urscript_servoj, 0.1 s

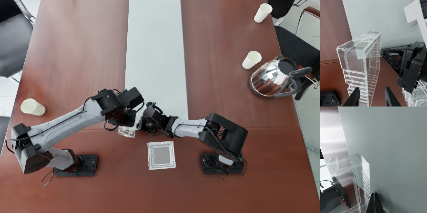R joints 61 109 48 15 -17 74, 172 60 11, 7 72 -69, -9 -68 -73, 1. L joints -55 96 81 -73 3 -48, 170 95 127, -3 -4 -100, -12 -99 5, 37. Camera 4 -40 874, 30 -2 -95, -1 -100 1
servoj([1.0676, 1.9024, 0.8433, 0.2605, -0.2887, 1.2943]) # right
rq_move(253) # right
servoj([-0.9534, 1.6824, 1.4100, -1.2815, 0.0521, -0.8405]) # left
rq_move(155) # left

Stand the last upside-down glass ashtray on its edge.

servoj([1.0640, 1.8965, 0.8441, 0.2507, -0.2907, 1.2907]) # right
rq_move(254) # right
servoj([-0.9552, 1.6968, 1.4168, -1.2486, 0.0633, -0.8427]) # left
rq_move(158) # left
